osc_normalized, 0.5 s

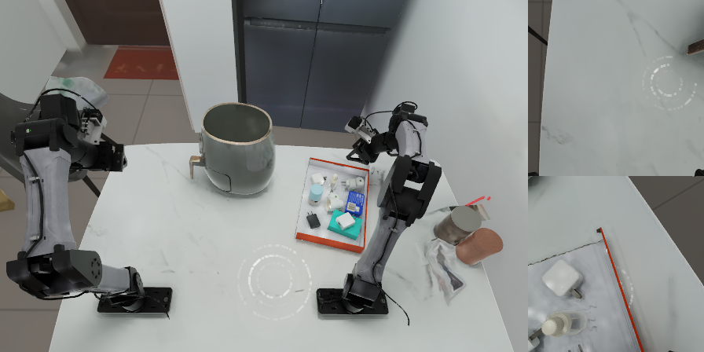R 454 -354 150, 32 54 -78, 84 -54 -2, 54. L 277 360 309, 43 1 -90, 3 -100 1, 92. Camera -195 -40 954, 56 -1 -83, 0 -100 2

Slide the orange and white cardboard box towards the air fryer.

[0.097, -0.001, -0.216, 0.035, -0.050, 0.255, 0.00, 0.000, 0.000, 0.000, 0.000, 0.000, 0.000, -1.00]
